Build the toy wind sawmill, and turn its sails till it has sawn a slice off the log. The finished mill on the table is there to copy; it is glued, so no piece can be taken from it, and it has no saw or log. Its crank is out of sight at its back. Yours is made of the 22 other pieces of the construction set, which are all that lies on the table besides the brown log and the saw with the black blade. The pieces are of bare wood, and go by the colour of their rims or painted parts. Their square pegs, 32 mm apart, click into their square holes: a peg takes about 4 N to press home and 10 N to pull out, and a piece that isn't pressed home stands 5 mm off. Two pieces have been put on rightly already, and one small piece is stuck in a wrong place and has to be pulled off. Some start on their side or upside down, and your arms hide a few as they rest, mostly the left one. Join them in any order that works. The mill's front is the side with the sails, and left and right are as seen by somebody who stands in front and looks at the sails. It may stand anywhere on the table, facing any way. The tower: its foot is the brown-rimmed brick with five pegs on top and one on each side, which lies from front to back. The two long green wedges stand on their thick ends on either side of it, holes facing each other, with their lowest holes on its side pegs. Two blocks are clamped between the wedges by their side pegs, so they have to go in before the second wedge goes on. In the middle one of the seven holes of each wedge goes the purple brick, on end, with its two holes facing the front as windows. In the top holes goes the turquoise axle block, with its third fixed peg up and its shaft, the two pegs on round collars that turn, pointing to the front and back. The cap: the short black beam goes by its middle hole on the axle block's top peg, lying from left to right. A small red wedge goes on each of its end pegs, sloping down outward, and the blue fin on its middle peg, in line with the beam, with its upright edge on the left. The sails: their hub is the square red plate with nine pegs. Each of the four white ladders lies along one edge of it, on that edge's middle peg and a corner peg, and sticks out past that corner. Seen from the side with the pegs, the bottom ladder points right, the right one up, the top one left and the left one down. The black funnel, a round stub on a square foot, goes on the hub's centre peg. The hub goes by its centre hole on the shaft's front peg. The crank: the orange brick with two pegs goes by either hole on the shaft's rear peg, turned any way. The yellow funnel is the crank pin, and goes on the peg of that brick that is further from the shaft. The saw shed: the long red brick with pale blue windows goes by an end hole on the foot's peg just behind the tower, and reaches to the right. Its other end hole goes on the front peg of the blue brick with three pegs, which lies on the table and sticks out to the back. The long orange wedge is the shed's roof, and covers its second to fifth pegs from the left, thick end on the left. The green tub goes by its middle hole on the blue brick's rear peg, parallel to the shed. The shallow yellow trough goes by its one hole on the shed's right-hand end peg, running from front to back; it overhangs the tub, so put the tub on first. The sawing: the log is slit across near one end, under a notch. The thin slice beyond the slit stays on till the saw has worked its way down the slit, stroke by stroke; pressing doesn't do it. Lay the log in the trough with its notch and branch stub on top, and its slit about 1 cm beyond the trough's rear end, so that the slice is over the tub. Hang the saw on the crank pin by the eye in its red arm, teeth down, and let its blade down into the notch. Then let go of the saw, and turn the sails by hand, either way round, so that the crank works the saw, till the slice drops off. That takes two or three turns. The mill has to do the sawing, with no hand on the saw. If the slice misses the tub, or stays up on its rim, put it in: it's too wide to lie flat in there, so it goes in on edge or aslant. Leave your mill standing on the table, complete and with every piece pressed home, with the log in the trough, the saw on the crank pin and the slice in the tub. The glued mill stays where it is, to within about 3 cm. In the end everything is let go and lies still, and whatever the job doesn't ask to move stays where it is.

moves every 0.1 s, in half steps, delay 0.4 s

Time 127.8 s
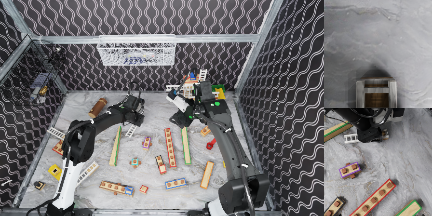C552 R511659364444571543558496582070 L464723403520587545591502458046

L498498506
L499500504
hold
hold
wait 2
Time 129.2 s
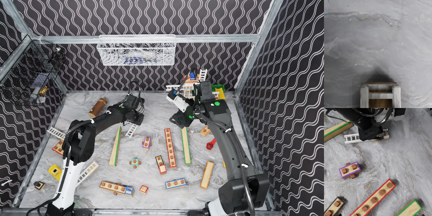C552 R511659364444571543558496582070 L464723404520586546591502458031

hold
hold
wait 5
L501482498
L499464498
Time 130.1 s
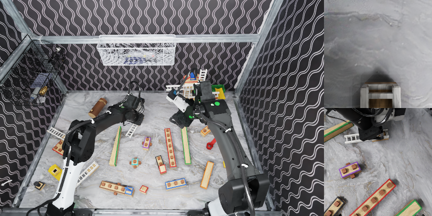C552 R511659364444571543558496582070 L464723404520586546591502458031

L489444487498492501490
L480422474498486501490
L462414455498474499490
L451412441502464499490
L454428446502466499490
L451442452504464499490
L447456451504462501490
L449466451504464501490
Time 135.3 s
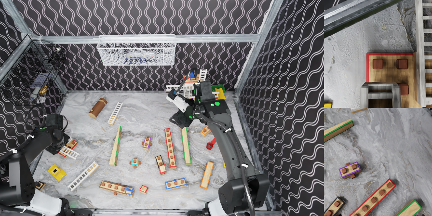C552 R511659364444571543558496582070 L367709354455586522544501590031

L495500497
L497500497
L497496497
L498496499
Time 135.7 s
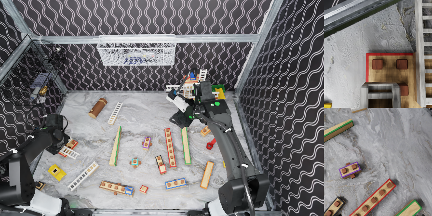C552 R511659364444571543558496582070 L367709354455586522545501589031

L498496499
L498496499
L498494501
L499494504
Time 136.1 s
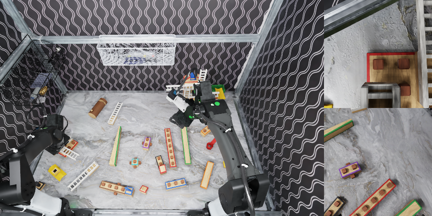C552 R511659364444571543558496582070 L367710354455587521546502589031

L499494504
L499496504
hold
hold
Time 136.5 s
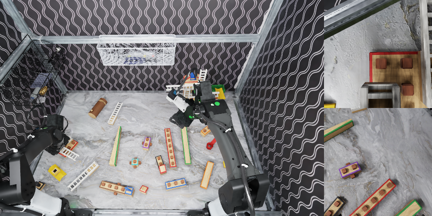C552 R511659364444571543558496582070 L366710353454587520546504589031

L499506502
L499512504
L499514504
L498520501
L498522499
L499520498
L500524494
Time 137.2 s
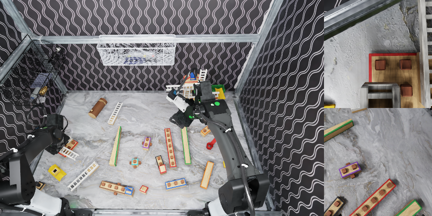C552 R511659364444571543558496582070 L366710354454586520545503589031

L500524492
L500522492
L500520492
L500518492
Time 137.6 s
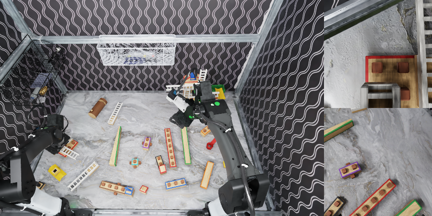C552 R511659364444571543558496582070 L366710355454586521545502589031

L501518490
L501518490
L501516490
L502512492
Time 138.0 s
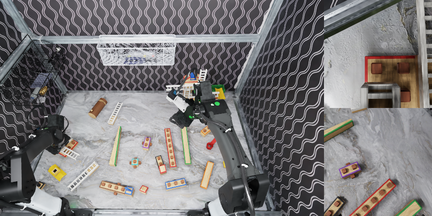C552 R511659364444571543558496582070 L366711355454586521545502589031

L501506496
hold
hold
hold
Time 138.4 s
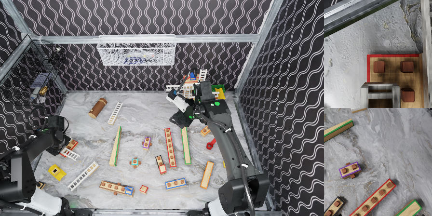C552 R511659364444571543558496582070 L366713354454586521545503589031

hold
L502502501
hold
L502504501
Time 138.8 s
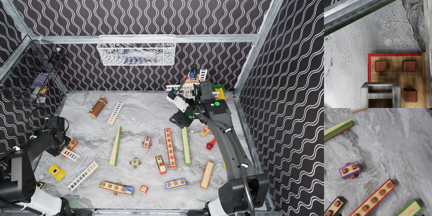C552 R511659364444571543558496582070 L366713354454586521545503589031

L502506499
L502508499
L502508501
L501506502
L501506502
L501506502
L502506501
L502506501
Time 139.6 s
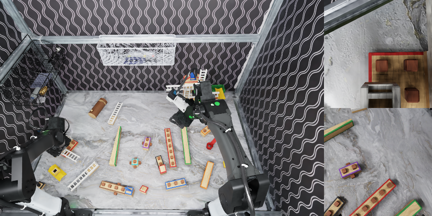C552 R511659364444571543558496582070 L366714353454586520545503589031

L502506501
L501506502
L501506502
L501506502
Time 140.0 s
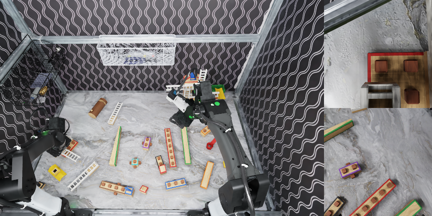C552 R511659364444571543558496582070 L366715353454586521545503589031

L502506501
L501508502
L501508502
L501508502
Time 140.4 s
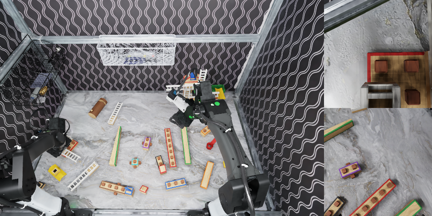C552 R511659364444571543558496582070 L366716353454586521545503589031

L501510502
L501512502
L501514502
L501514502
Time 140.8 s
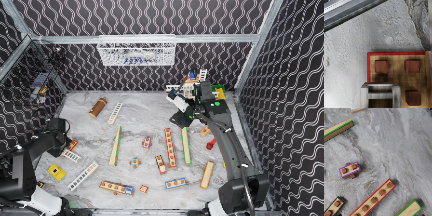C552 R511659364444571543558496582070 L366716353454586521545503589031

L501516502
L501514502
L501516502
L501516502
L501516502
L501516502
L501516502
L501516502
L501516502
L501516502
L501516502
L501514502
L501516502
L501514502
L501510502
L499504502
L499500502
L499496502
L501494502
L501492502502500501490
L501486502
L501480502
L501472502
L501462502
L501454502
L501446504
L500452506
L500462506
L500472506
L500474506
L500474508
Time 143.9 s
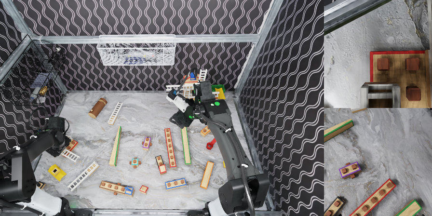C552 R511659364444571543558496582070 L366713353454587519546504589031

L499474510506500502490
L499476510506500502490
L500482506
L501492502
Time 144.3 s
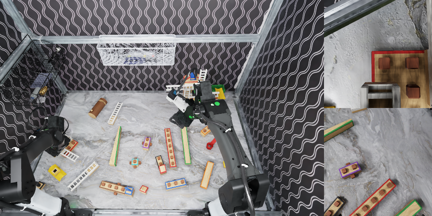C552 R511659364444571543558496582070 L366712352454587519546505589031

hold
hold
hold
hold
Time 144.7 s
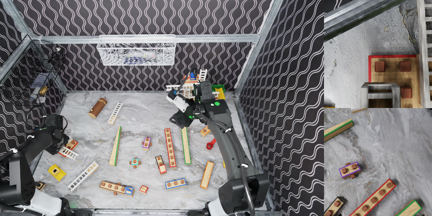C552 R511659364444571543558496582070 L366709354454586521546502589031

L499506502
L501512502
L501512502
L501518502
L501522502
L504528501
L502532499
L503536495497500497490
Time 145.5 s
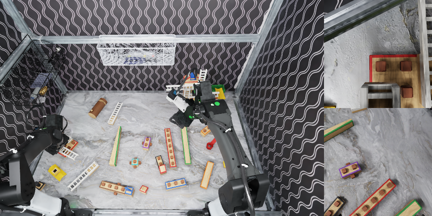C552 R511659364444571543558496582070 L366709354453586521545503589031

L504536493495500497490
L504534493495500497490
L506532493495500497490
L506530491
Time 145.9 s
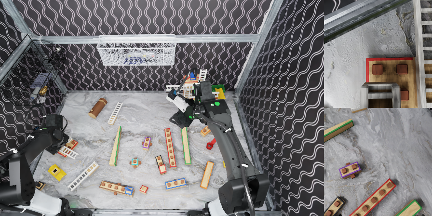C552 R511659364444571543558496582070 L365709355453585523545501589031

L505530491
L505528491
L504524493
L505514497
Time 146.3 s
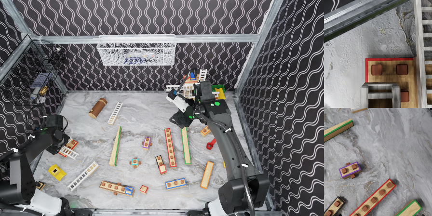C552 R511659364444571543558496582070 L365710355453585523545501589031

L504506501
hold
hold
hold
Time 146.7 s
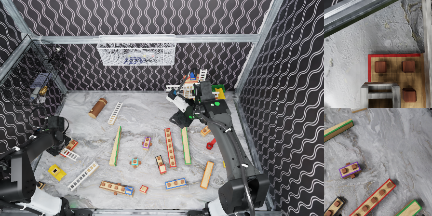C552 R511659364444571543558496582070 L366713354454586521545503589031

hold
L502504499
L502504499
L502504499
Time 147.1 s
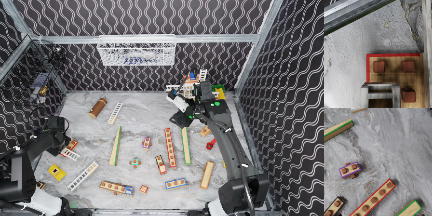C552 R511659364444571543558496582070 L366713354454586521545502589031

L502504501
L502504501
L500504500
L500504500
L499504502
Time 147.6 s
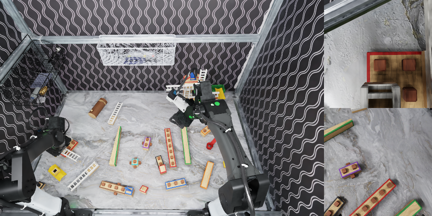C552 R511659364444571543558496582070 L366714354454586521545503589031

L499504502
L499504502
L500504500
L500504500
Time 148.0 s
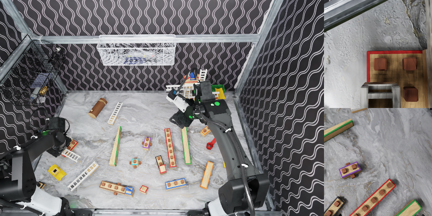C552 R511659364444571543558496582070 L366715353454587521545503589031

L500506500
L499506502
L499504502
L499504502
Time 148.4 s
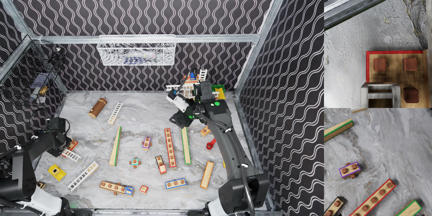C552 R511659364444571543558496582070 L366715353454587521545503589031

L500504500
L499508502
L499510502
L499510502
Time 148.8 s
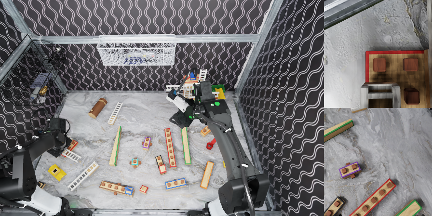C552 R511659364444571543558496582070 L366716354454586521545502589031

L499506502
L499506502
L500506500
L500506500
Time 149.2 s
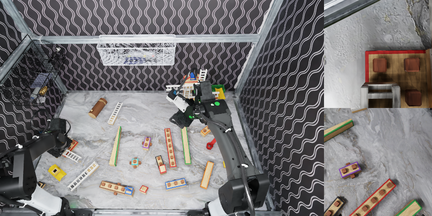C552 R511659364444571543558496582070 L366717354454587521545503589031

L500506500
L500506500
L500506500
L500504500
hold
